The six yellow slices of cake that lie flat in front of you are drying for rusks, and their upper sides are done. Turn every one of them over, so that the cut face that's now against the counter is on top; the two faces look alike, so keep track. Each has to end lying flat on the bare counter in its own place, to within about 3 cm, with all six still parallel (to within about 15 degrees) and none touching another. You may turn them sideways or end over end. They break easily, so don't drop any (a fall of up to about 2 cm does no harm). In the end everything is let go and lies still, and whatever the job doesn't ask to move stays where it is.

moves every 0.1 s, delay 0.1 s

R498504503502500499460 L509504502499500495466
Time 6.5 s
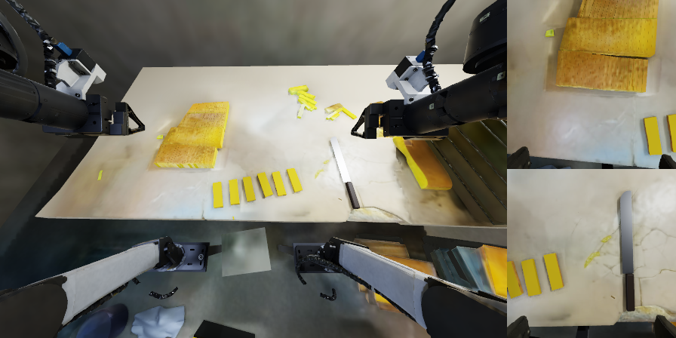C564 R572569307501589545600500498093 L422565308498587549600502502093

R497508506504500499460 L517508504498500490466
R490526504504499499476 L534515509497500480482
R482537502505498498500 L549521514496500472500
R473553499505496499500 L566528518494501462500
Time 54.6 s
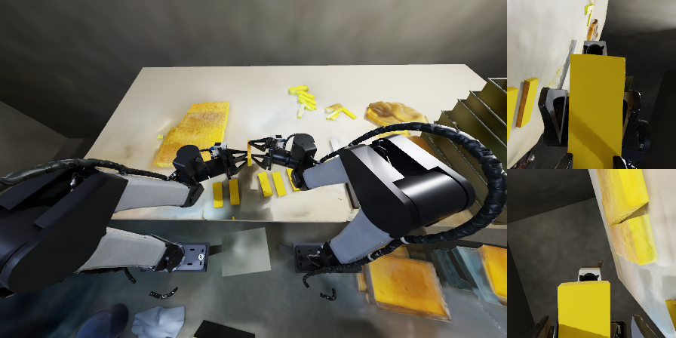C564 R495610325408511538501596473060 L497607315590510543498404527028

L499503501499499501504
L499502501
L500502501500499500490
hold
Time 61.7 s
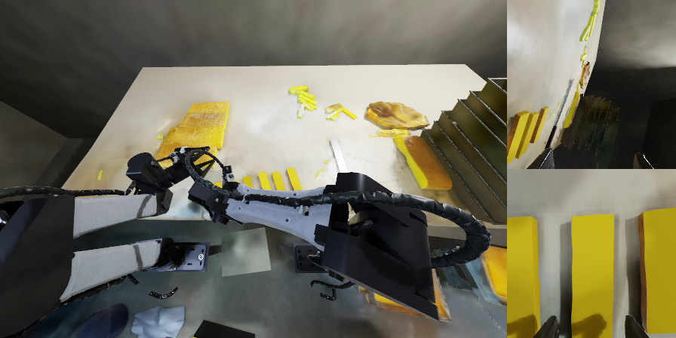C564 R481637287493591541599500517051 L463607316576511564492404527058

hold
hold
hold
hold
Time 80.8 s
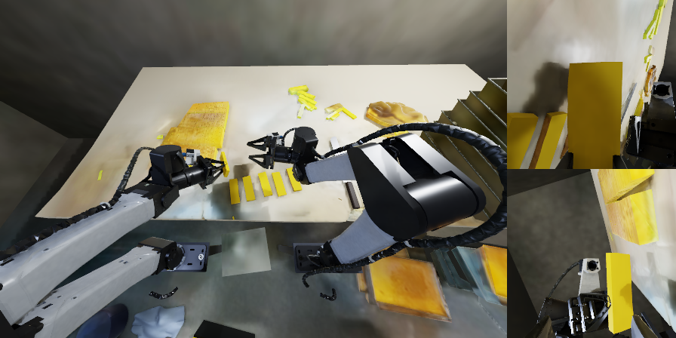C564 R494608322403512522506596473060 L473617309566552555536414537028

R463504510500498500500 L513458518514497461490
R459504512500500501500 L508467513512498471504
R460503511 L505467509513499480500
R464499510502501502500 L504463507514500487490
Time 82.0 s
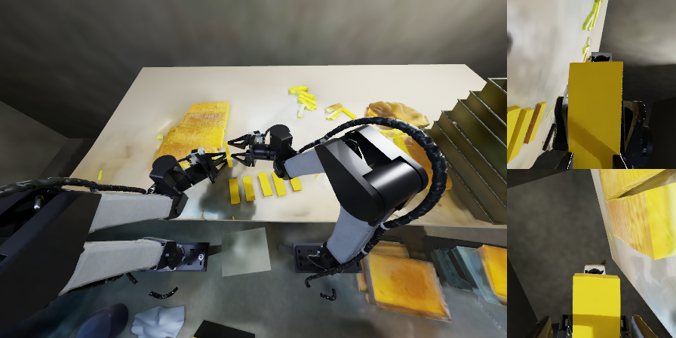C564 R477610324403512519507596474060 L478609315577512562492404528028

R494501499 L500498501
R496500498 L500500501500500500490
R498498499
R499498500
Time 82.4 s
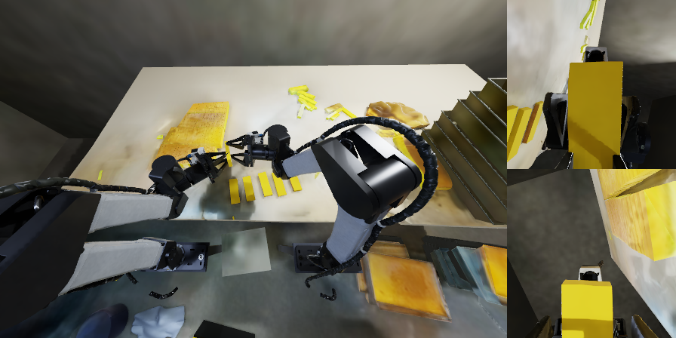C564 R475611324402513518508596474060 L478608315578511562492404527028

R500498500 L500500501500500500504
hold
L500500501500500500490
hold
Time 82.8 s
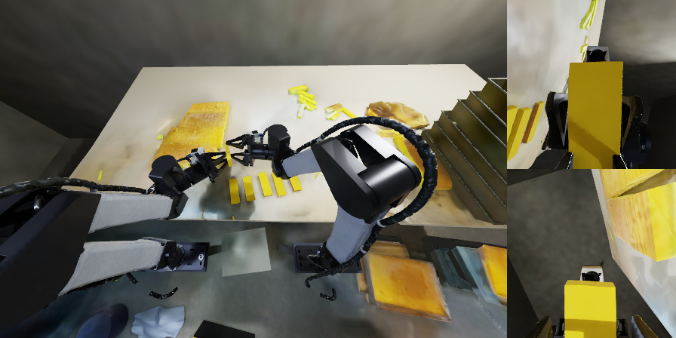C564 R475610324402512518507596474060 L478608315578511562492404527028

L500500501500500500504
hold
L500501500500500500490
hold
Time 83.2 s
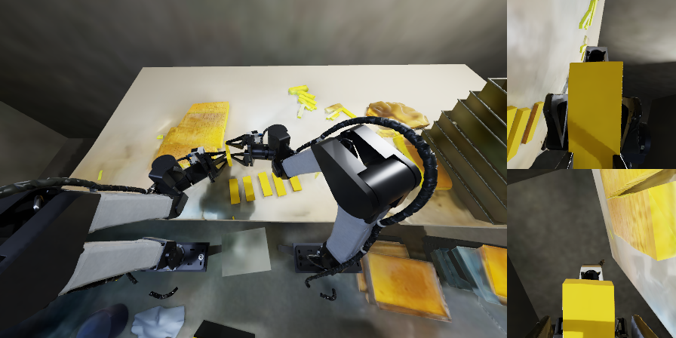C564 R475610324402512517507596474060 L478608316578510562492404527028

L500501500499500500504
hold
L500502500499500501490
R500500500499500500462 L500502500
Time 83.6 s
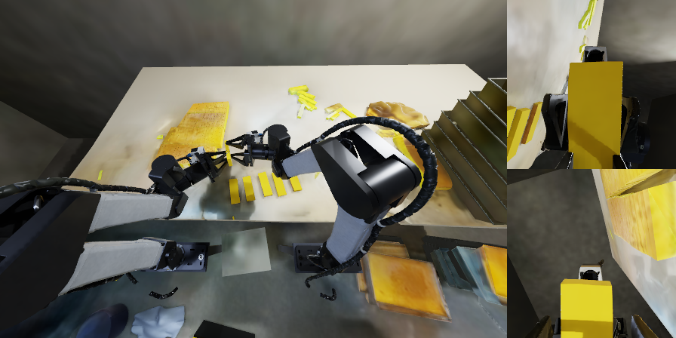C564 R475610324402512517507596474060 L478608316578510562492404526028

R500500500500500500462 L500502500499500501504
R500500500500500500479
R500501500500500500494 L500500500500500500490
R500501500500500500494
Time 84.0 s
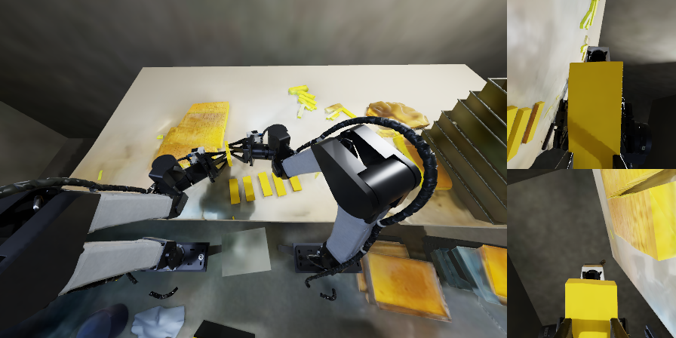C564 R475610324402512517507596474028 L478608316578511562492404527028

R500501500500500500494 L500500500500499500504
R500501500500500500504 L499500500500499500533
L499500500500499500532
L492501496499497500520
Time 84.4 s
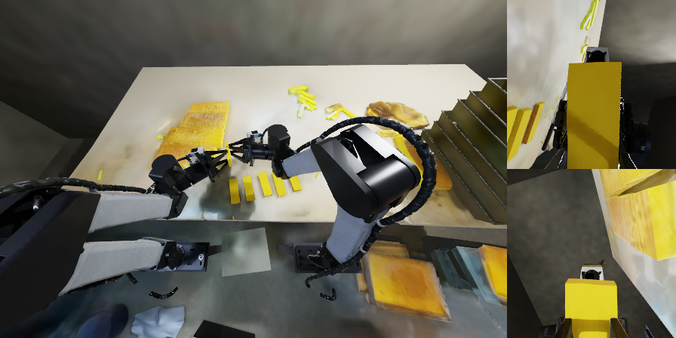C564 R475610324402512517507596474028 L478608316578511562492404527039

L485502492498495501500
R500506496501500493500 L463503488497490501500
R501514493501499485500 L445508484495487502500
R499519484506498472500 L428508489495485502500
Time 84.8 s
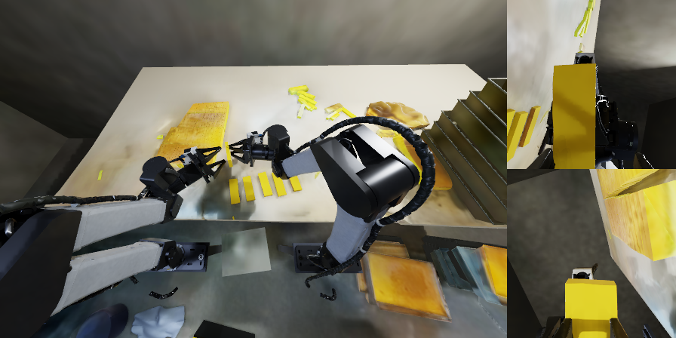C564 R475613324403515517510596473028 L470605315572509568490403524059

R497515478512497462500 L423506493495486501500
R495514471519495451500 L432508496495488500500
R497522465522494442500 L444509496494490499500
R502538461521495434500 L467504497497495499500
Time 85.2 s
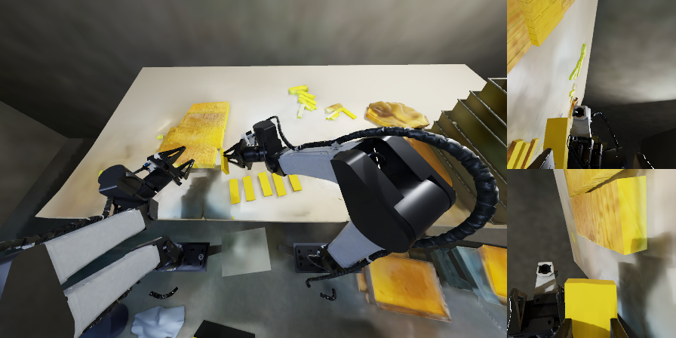C564 R470615317411543516541590487028 L442604315554511584485404522059

R509549460521496430500 L480502497499498499500
R514550465521497430500 L494503497
R517548471523497432500 L499503497
R519549479520499439500 L502503498
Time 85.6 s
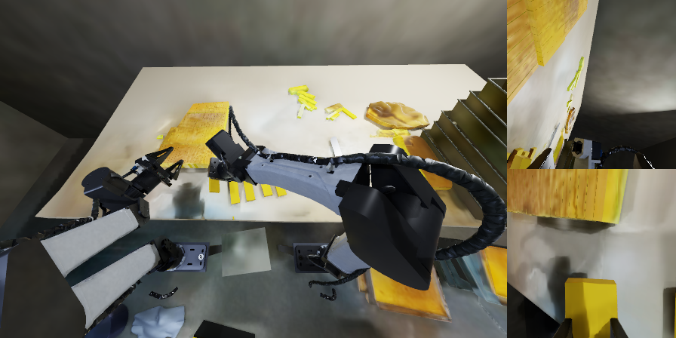C564 R461624303445580523584554511028 L435604314549511586483404522059

R522547483519500447500 L501503499
R523537492515501460500 L501503499
R521527499512501471500 L501503499
R516514506509503484500 L500502500
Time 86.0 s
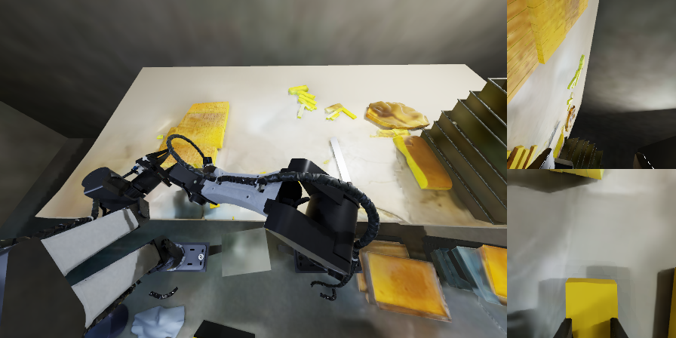C564 R460639294483592535597510522028 L435604314550511586483404522059

R508505510507505493500 L500502500
R507499509506504497500
R505498507504504498500
R506498506504503497500
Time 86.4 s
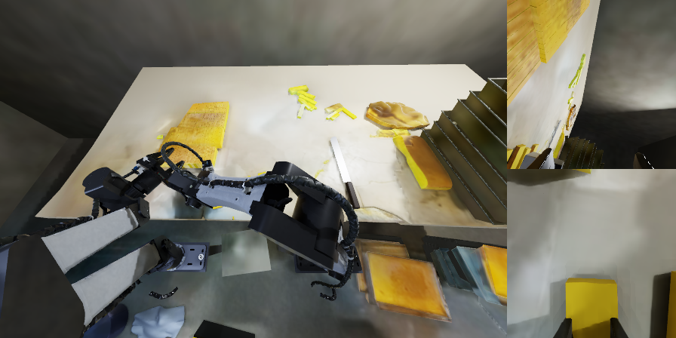C564 R460642295488591539598503522028 L435605314551511585483404523059

R508499504503503496500
R508499504503503496500
R508499504503503496500
R508499503502503497500
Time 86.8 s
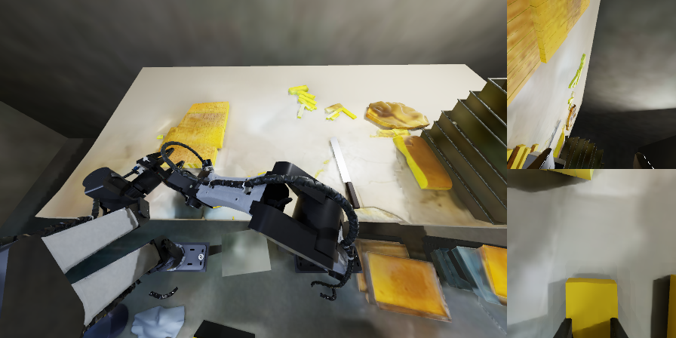C564 R460642296488591540598503521028 L435605314551511585483404523059

R506500501501502497500
R505500500
R503500500
hold
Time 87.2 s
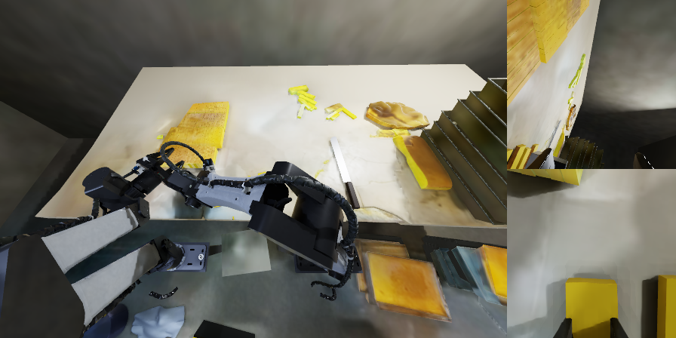C564 R462641297492590542598500519028 L435605314551511585483404523059

hold
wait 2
R499503500
R500505500
R500505500
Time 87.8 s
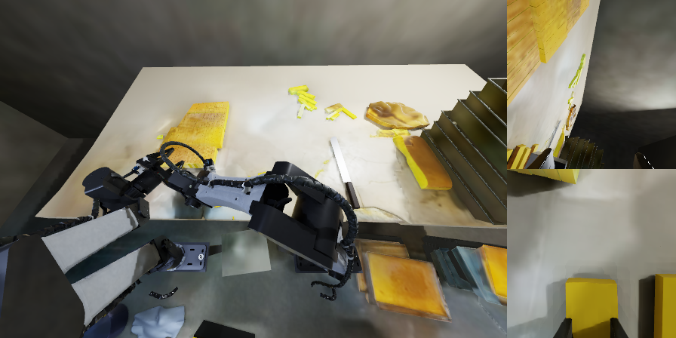C564 R462641297493590542598499519028 L435605314551511585483404523059

R499504500
R497502501500500503514
R494501503501500504511
R495497502501500504520
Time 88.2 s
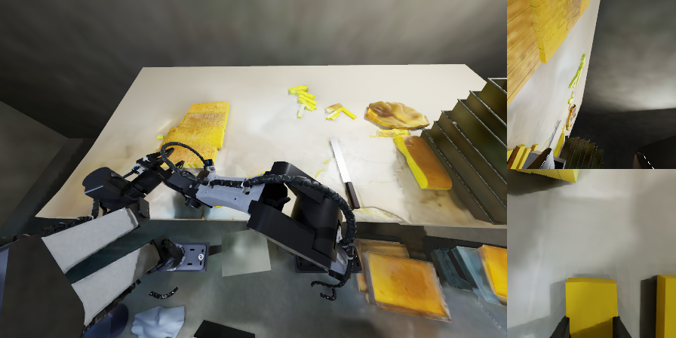C564 R462642297493590542598499519032 L435605314551511585483404523059

R497494501500500503512
R502484499499500501507
R505473498499500499500
R511457499
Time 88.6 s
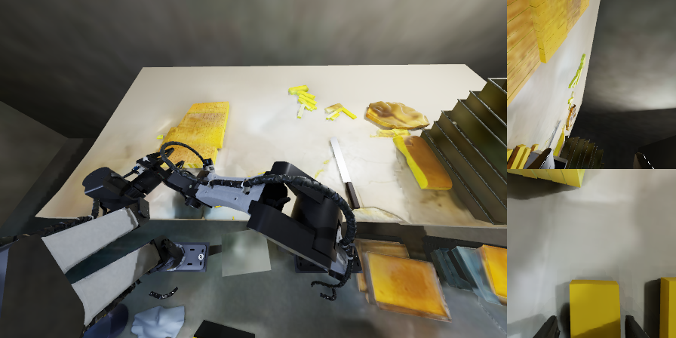C564 R462641297492590542598500519051 L435605314551511585483404523059

R517444501499499501500
R540434503499498503500
R560431504498497503500
R576442506497498502500
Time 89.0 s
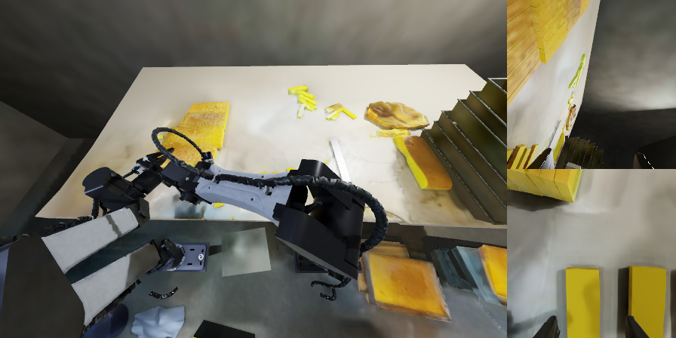C564 R464630297492590542598499519051 L435605314551511585483404523059

R581456504497498500500
R561476500498497498500
R543490496498496496500
R522498495498496497500
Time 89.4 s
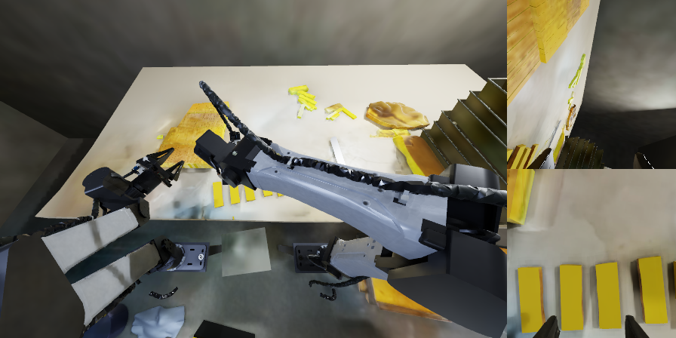C564 R489612302492590544599502515051 L435605314551511585483404523059

R511502494498496498500
R507500494499497500500
R505498496
R505498496
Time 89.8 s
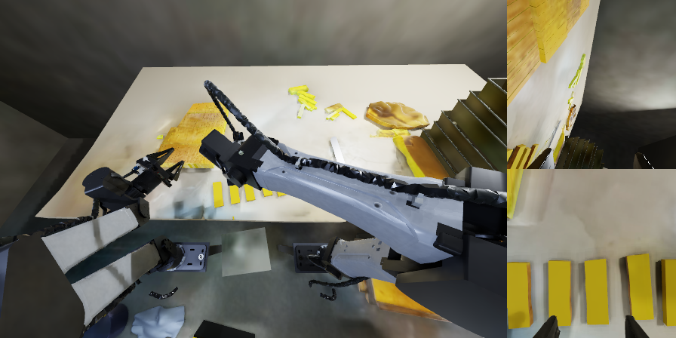C564 R492612301494590543598499517051 L435605314551511585483404523059

R504497496
R503497497
R501498499
hold
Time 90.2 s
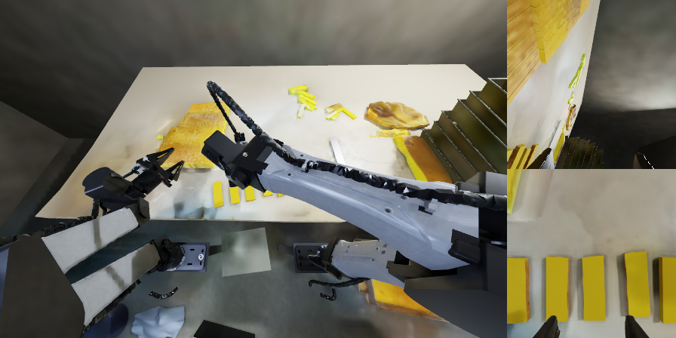C564 R493612300493590542598499519051 L435605314551511585483404523059

hold
hold
hold
hold
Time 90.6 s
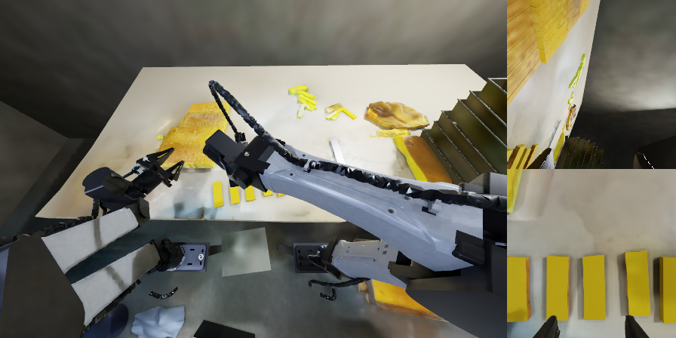C564 R493612300492590542598500519051 L435605314551511585483404523059

hold
hold
hold
hold
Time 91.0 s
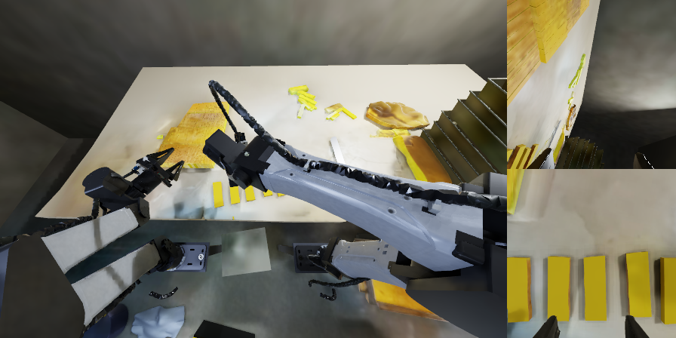C564 R493612300491590542598500519051 L435605314551511585483404523059

hold
hold
hold
hold
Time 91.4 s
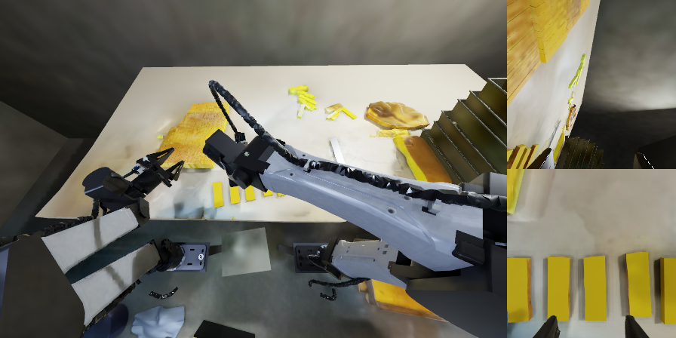C564 R493612300491590542598500519051 L435605314551511585483404523059

hold
hold
hold
hold
